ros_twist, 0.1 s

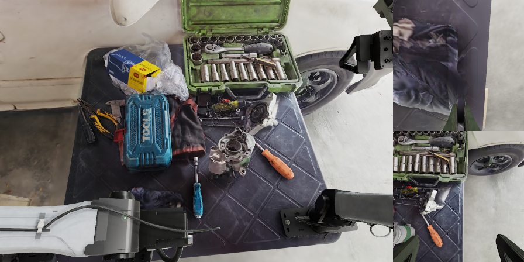R 274 -428 308, 49 2 -87, 3 -100 -1, 92. L -10 70 62, -2 3 -100, -100 9 2, 9. Camera -47 -28 662, 46 -8 -89, -9 -100 4

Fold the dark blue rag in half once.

right_twist: {linear: {x: 0.000, y: 0.000, z: 0.000}, angular: {x: 0.00, y: 0.00, z: 0.00}}
right_gripper: {position: 0.092}
left_twist: {linear: {x: 0.059, y: -0.009, z: 0.095}, angular: {x: 0.03, y: 0.55, z: -0.01}}
left_gripper: {position: 0.000}
